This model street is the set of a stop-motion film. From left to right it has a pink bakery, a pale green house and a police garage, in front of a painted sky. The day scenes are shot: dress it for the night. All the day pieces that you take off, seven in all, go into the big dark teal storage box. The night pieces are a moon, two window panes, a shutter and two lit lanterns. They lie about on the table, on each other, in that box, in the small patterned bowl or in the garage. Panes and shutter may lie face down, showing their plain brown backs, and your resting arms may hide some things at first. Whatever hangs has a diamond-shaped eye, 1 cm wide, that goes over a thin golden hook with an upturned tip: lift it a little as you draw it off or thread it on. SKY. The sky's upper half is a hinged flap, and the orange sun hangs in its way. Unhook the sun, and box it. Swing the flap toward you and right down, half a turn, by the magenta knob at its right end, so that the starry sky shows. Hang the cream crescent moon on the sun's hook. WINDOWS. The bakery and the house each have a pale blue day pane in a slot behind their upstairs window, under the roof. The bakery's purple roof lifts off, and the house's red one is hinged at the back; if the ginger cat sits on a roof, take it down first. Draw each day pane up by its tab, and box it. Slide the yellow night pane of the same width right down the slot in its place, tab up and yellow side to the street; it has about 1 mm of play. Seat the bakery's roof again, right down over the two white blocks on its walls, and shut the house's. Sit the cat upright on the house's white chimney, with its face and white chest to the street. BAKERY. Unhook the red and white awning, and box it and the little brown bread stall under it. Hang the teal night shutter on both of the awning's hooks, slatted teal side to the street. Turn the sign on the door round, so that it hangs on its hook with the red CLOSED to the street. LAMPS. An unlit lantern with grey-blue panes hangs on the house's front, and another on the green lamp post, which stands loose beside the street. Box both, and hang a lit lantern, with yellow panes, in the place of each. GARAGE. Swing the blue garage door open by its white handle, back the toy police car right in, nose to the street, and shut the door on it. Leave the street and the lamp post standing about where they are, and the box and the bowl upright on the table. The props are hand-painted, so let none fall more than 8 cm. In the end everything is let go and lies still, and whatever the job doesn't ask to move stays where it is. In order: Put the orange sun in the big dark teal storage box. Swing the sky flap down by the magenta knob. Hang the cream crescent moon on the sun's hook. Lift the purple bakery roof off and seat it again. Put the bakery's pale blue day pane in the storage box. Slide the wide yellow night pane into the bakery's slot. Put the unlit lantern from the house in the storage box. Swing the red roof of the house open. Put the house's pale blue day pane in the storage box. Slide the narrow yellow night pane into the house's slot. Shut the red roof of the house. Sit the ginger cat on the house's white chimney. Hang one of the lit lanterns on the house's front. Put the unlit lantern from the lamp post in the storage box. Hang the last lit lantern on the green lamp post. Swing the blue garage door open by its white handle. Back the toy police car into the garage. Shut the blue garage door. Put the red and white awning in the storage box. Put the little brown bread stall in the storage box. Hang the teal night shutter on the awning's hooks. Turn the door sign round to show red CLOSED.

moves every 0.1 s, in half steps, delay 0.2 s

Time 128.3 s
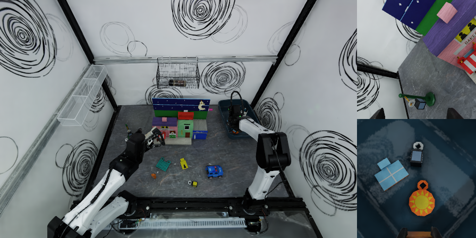C550 R598704401534578552579506439023 L453660359496540591556577469059

R496524493
R496518491
R496516491
R496514491
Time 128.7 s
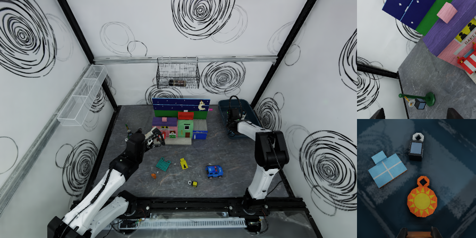C550 R598707401534578552579506439023 L453660359496540591556577469059

R496516491
R496512493
R495504497
R496500499
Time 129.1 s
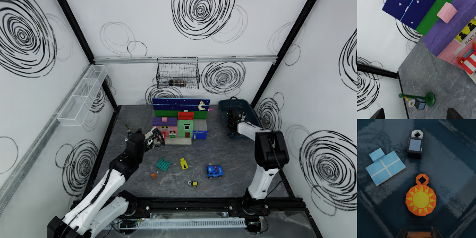C550 R598709400534578552579506440023 L453660359496540591556577469059

hold
hold
hold
hold
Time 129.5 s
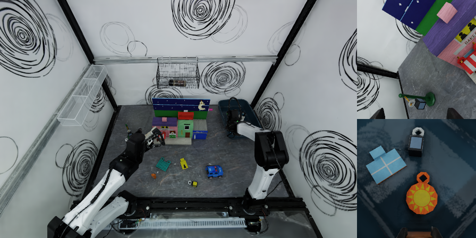C550 R597709400534578552580506440023 L453660359496540591556577469059

R500498500500502500518 L519526494485502487500
R500498500500502500518 L540554485468504474500
R494474481496500499513 L568574475447500454500
R488448462491502498500 L589574465435496436500
R485416458493500497500 L599572458426482430500
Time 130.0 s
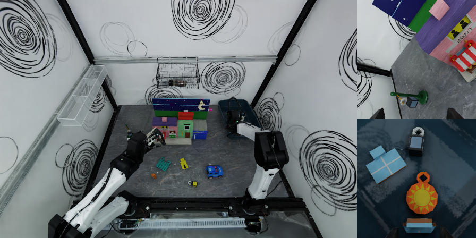C550 R596709399534579551580504440040 L459667358502554584564564457059

R487384468 L600576450417470430500
R497388488 L599574448413458439500
R505408497502506500500 L595576447409450446500
R508440498502506500500 L590574444407438459500
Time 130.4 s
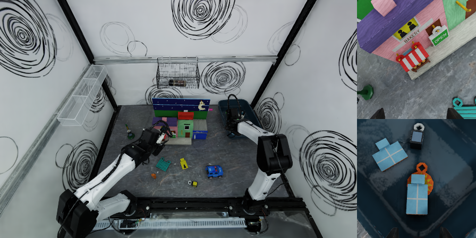C550 R593698396532580551582504442040 L473677356514577562581528448059

R507456503504506499500 L585570441407432469500
R507466503506506499500 L583568439408426481500
R507466505506506499500 L577564439408422491500
R507468505506506499500 L573562441413420502500
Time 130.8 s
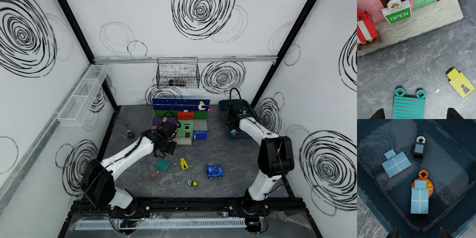C550 R593693396532580550581504442040 L489690353516596524596491474059

R507470503506506499500 L569558442419420511500
R507472503506506499500 L559556451432430517500
R509474502506506499500 L551556460443440518500
R509476502506504499500 L523550473463460516500
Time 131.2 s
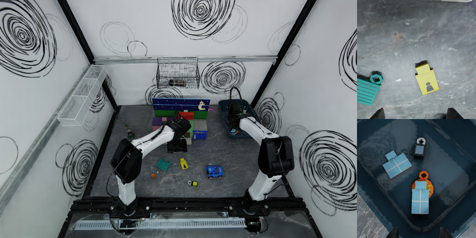C550 R593692396532580551581504442040 L501700351512599498599488508059

R506480501 L500546482478474511500
R506486499 L486528481486486509500
R504488499 L486516483490494508500
R502494502 L488512480491496508500
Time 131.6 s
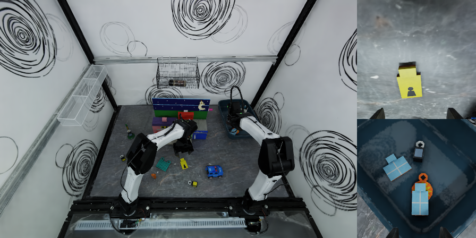C550 R593690397533579552580505441040 L505707350511599488597492525059

L488510480491498508500
L488512480490498508500
L485510479490500508500
L485510479490500508500
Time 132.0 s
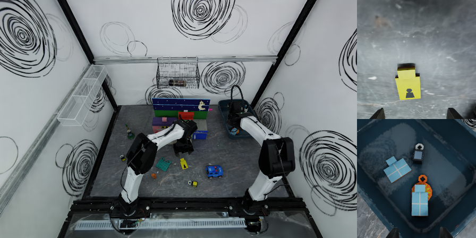C550 R593689397534579552580505440040 L505707350511599489596492526059

L488508482491500508500
L491508488493500506500
L494504493
L497502497
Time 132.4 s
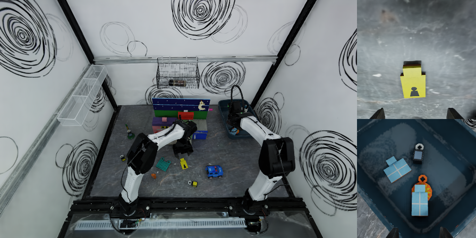C550 R593689397534579552580505440040 L504708349508599485596496527059

hold
hold
hold
L503520512504496499500
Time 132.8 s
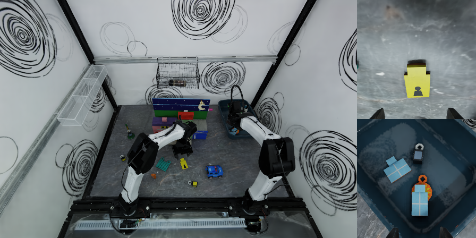C550 R593689397534579552580505440040 L503708348507598484596497527059

L503544522506494499500
L503556524506494499500
L503558524506494499500
L503548524505496497500
L503538524507496496500
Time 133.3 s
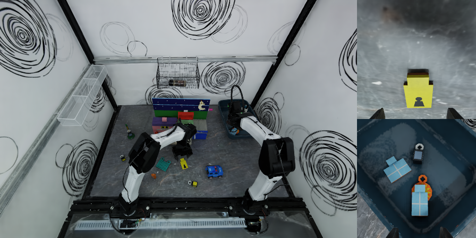C550 R593689397534579552580505440040 L503717348506598483596499528059

L503528522505498497500
L501524516
L501516514
L499510513
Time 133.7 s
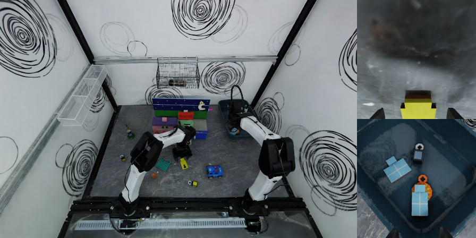C550 R593689397534579552580505440040 L503721349507598483596498529059

L501504514
L501504514
L499504515
L499504513
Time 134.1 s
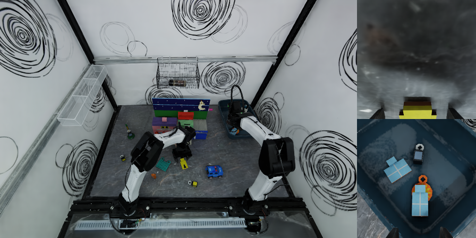C550 R593689397533578552580505440040 L503722349507598484596498529059

L498502511
L499502506
hold
hold
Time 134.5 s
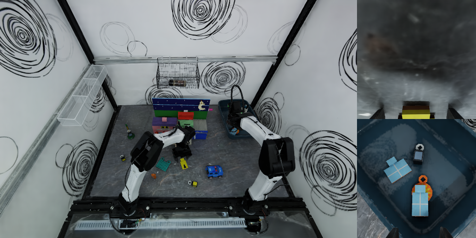C550 R593689397533578552580505440040 L503722350508598485595497530059

L498500500500500502460
L498500500500500502460
L498500500500500502460
L498500500500500502477
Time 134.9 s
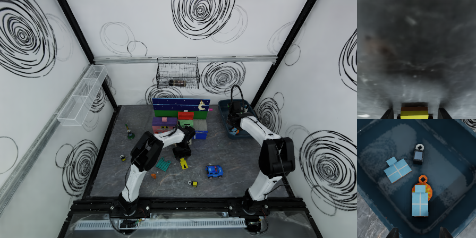C550 R593689397533578552580505440040 L503722350508599485595496530023

L498500500500500502477
L498500500500500502477
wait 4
L502472489
L503444477
L504426462504504501490
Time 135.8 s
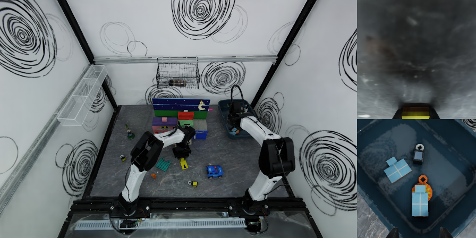C550 R593689397533578552580505440040 L503722350507599485595497530023

L510406451512508499490
L518388478543528489490
L517386504566546484490
L509384531586558483490
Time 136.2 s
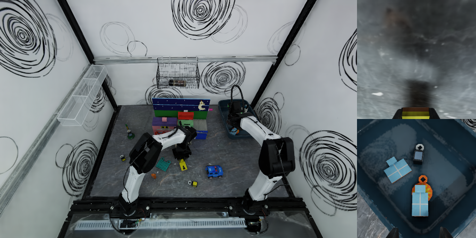C550 R593689397533578552580505440040 L503714345503599489597500524023

L510382549601564483490
L514368566611558484490
L522354581619550483490
L529332608627532481490
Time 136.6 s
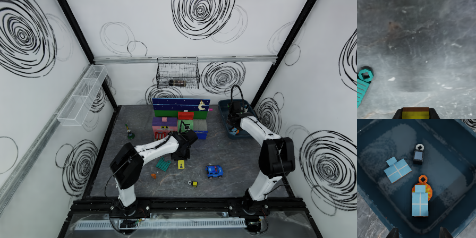C550 R593689397533578552580505440040 L501697347511594532599492489023

L531316624632516476490
L531314643630496476490
L527316654625482473490
L527308654614470469490
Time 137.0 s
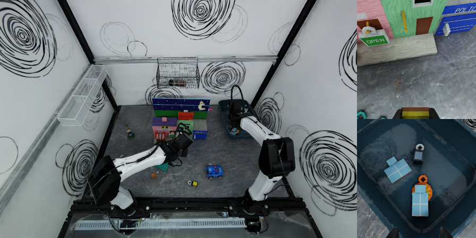C550 R593689397533578552580505440040 L502682359519568571597498476023

L524306648605464465490
L520334622587466467490
L519348598573472468490
L515398562553482472490
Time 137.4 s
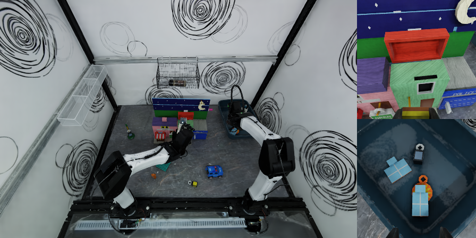C550 R593689397533578552580506441040 L506665382509526596600502490023

L514448538536492478490
L510470520525498482490
L511474512517500486490
L505464505516502486490
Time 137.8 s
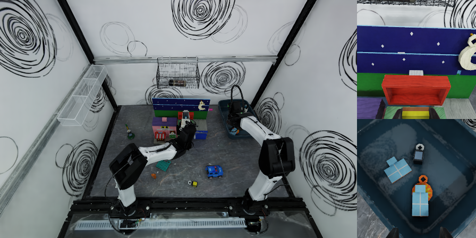C550 R593689397533578552580506441040 L508663388503514599600499497023

L503460503514502487490
L504458501514504487490
L504460501514504489490
L504460501512504489490
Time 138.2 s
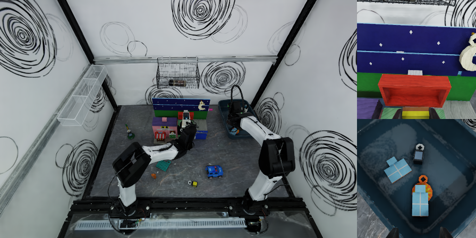C550 R593689397533578552580506441040 L508663389503513599600499497023

L504462501512504489490
L504468501510504490490
L504470501508504490490
L502478500507504492490
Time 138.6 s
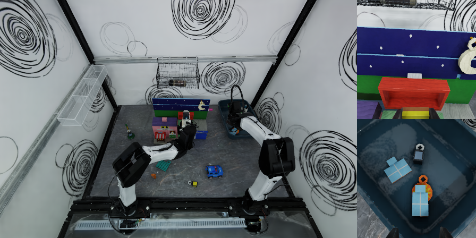C550 R593689397533578552580506441040 L509661389503510599600496497023

L500484500503502495490
L500488498
L500490498
L500492498
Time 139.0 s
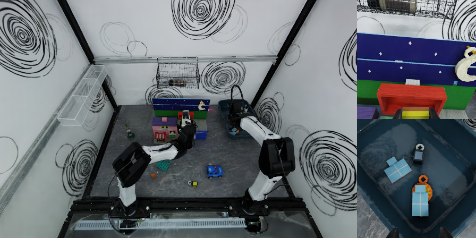C550 R593689397533578552580506441040 L509660389504508600600495497023

L500492498
hold
hold
hold
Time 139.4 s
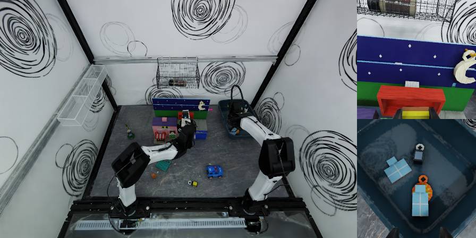C550 R593689397533578552580506441040 L509658389504507600600494496023

hold
hold
hold
hold
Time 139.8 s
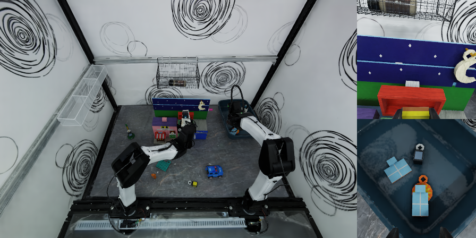C550 R593689397533578552580506441040 L509659389504508600600495496023

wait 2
L504510499498500502490
L506524499497502505490
L508528500495502505490
L508532500495502507490
L508532500495502507490
L508532500495502505490
L508532500495502505490
L508532500495502505490
L508532500495502505490
L508532500495502505490
L508530500495500505490
L506526501497500505490
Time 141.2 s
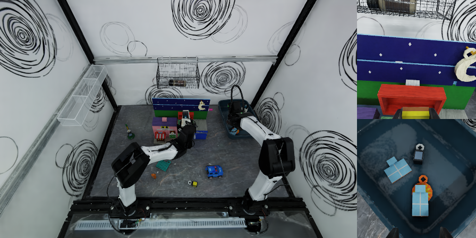C550 R593689397533578552580506441040 L509660389504509599600496496023

L502516500
L498504500
hold
hold
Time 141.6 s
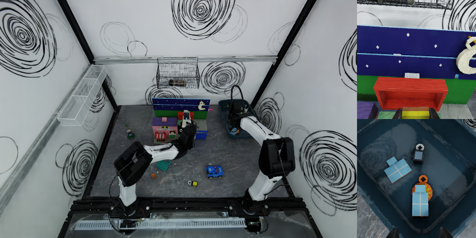C550 R593689397533578552580506441040 L509663389504511599600497496023

hold
hold
hold
hold
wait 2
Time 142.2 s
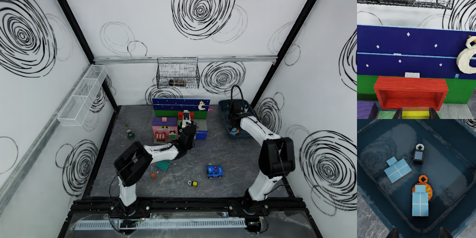C550 R593689397533578552580506441040 L509663389504511599600497496023

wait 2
L500506500498500502490
L502512500
L502514502497500503490
L503520503497500505490
L503524503495500505490
L503524503495500505490
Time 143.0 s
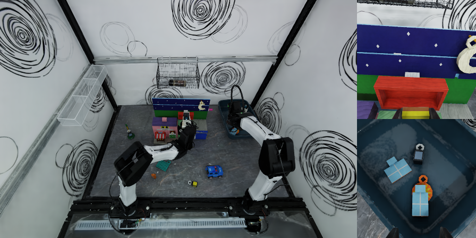C550 R593689397533578552580506441040 L509665389504511599600498496023

L504522501495500505490
L504526501495500507490
L505530503493500508490
L503534503493500508490
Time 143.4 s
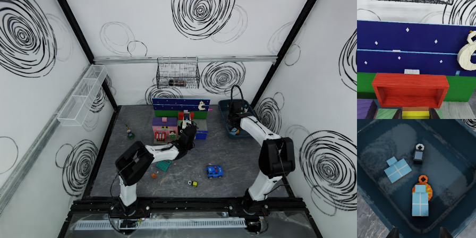C550 R593689397533578552580506441040 L510666390504512599600498496023

L502530502493500508490
L502528502493500508490
L502528502493500508490
L502532502493500508490
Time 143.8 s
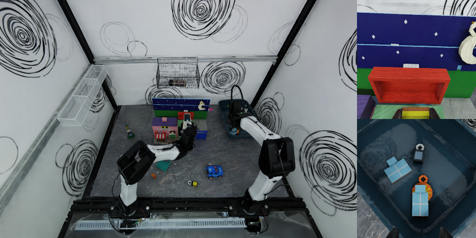C550 R593689397533578552580506441040 L510669390504513599600500496023

L502532502493500508490
L502532502493500508490
L502530502493500508490
L502528502493500508490
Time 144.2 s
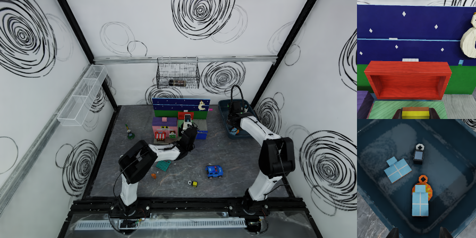C550 R593689397533578552580506441040 L511672390504515599600501496023

L502528502493500508490
L502528502493500508490
L500524500495500505490
L500518500495500505490
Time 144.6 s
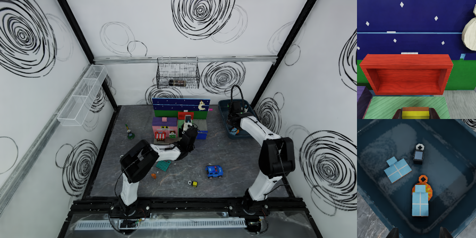C550 R593689397533578552580506441040 L511674390503516599600503496023

L500514500495500505490
L500512500
L500512500
L500512500
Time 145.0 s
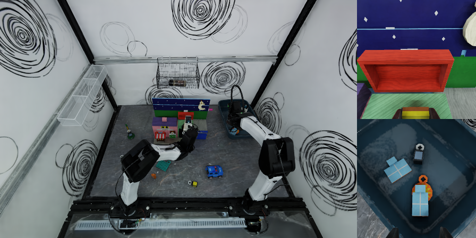C550 R593689397533578552580506441040 L511675390503517598600504496023

L502510500
L500510500
L500510500
L500510500
L500508500
L500508500
L500508500
